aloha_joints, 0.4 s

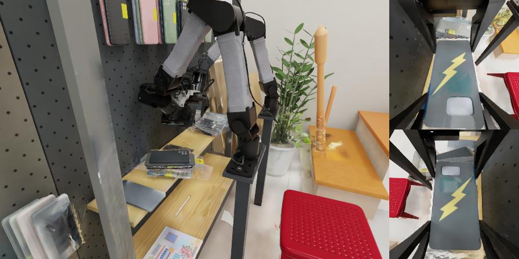R joints 26 109 64 -29 -37 -64, 296 12 152, -7 64 -76, 100 9 -2, 82. L joints -3 102 48 -28 49 78, 287 112 148, 5 -75 -65, -100 -8 2, 82. Camera -101 809 448, 40 -83 -39, -90 -43 -1
[-0.050, 1.779, 0.846, -0.480, 0.860, 1.355, 0.89, 0.455, 1.910, 1.126, -0.503, -0.641, -1.118, 0.89]

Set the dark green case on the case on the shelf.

[-0.050, 1.779, 0.846, -0.480, 0.860, 1.354, 0.79, 0.455, 1.910, 1.126, -0.503, -0.641, -1.118, 1.00]
